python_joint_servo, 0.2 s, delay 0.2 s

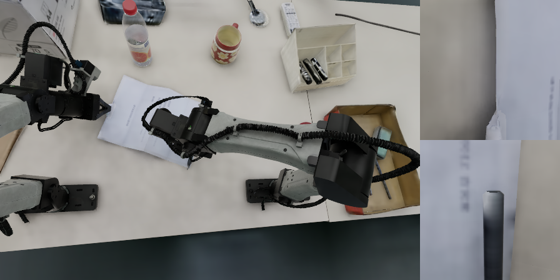R joints 66 98 61 -52 10 83, 141 -56 41, 16 -6 -99, -28 -96 1, 9. L joints -7 79 33 -23 28 -1, 249 198 35, 25 -50 -83, -26 -86 44, 9. Camera -4 -2 700, 23 -15 -96, -4 -99 14
right.servo_j([1.159, 1.709, 1.057, -0.912, 0.170, 1.446])
right.gripper.move(0.009)
left.servo_j([-0.127, 1.380, 0.568, -0.395, 0.491, -0.021])
left.gripper.move(0.009)

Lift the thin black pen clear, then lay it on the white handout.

right.servo_j([0.809, 1.435, 0.900, -0.969, 0.151, 1.083])
right.gripper.move(0.000)
left.servo_j([-0.001, 1.406, 0.632, -0.548, 0.536, 0.149])
left.gripper.move(0.030)
